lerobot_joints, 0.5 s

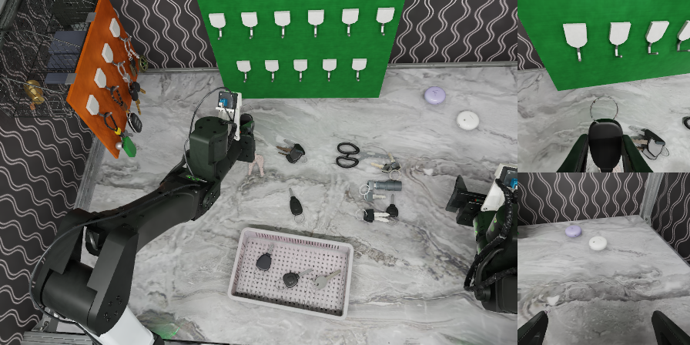R joints -2 90 14 57 6 5, 364 -343 88, 93 -16 -33, -18 -98 -4, 90. L joints -21 101 54 22 -4 -7, 476 146 143, 87 -23 -44, -22 -97 6, 29. Camera -3 -1 868, 44 13 -89, 7 -99 -11
{"right_j1.pos": -2.3, "right_j2.pos": 89.8, "right_j3.pos": 13.9, "right_j4.pos": 56.8, "right_j5.pos": 6.3, "right_j6.pos": 4.7, "right_grip.pos": 100, "left_j1.pos": -21.0, "left_j2.pos": 101.3, "left_j3.pos": 54.2, "left_j4.pos": 21.8, "left_j5.pos": -3.8, "left_j6.pos": -6.8, "left_grip.pos": 32}

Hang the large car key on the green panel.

{"right_j1.pos": -2.3, "right_j2.pos": 89.8, "right_j3.pos": 13.9, "right_j4.pos": 56.8, "right_j5.pos": 6.3, "right_j6.pos": 4.7, "right_grip.pos": 100, "left_j1.pos": -17.9, "left_j2.pos": 113.0, "left_j3.pos": 64.3, "left_j4.pos": 32.8, "left_j5.pos": -5.5, "left_j6.pos": -12.4, "left_grip.pos": 27}
